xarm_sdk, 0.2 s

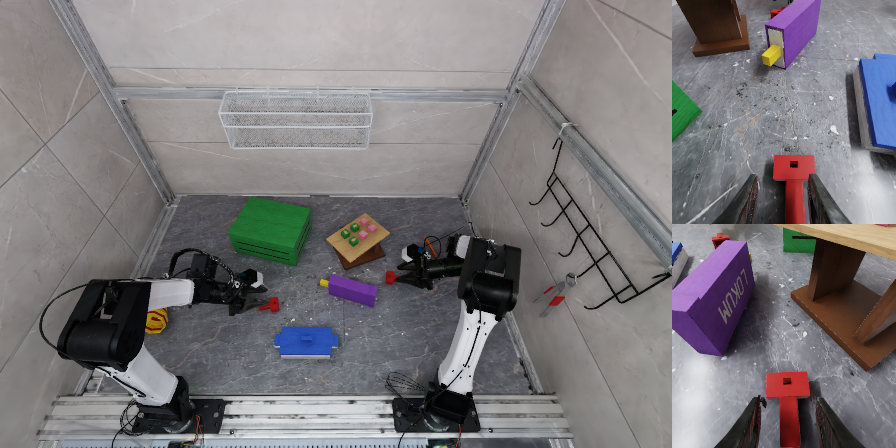R 371 -269 46, 16 85 -50, 98 -18 1, 37. L 290 143 54, 18 -85 -50, -98 -18 -4, 35. Camera -138 -54 877, 65 -1 -76, -1 -100 1
right.set_servo_cartesian([371.4, -269.0, 46.1, 179.3, -60.2, 80.5])
right.set_gripper_position(342)
left.set_servo_cartesian([290.3, 142.6, 54.3, -175.3, -59.7, -83.5])
left.set_gripper_position(321)

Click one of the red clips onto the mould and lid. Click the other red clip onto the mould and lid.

right.set_servo_cartesian([371.5, -268.9, 46.3, 179.3, -60.3, 80.5])
right.set_gripper_position(333)
left.set_servo_cartesian([280.5, 143.8, 45.9, -179.4, -59.9, -80.4])
left.set_gripper_position(328)
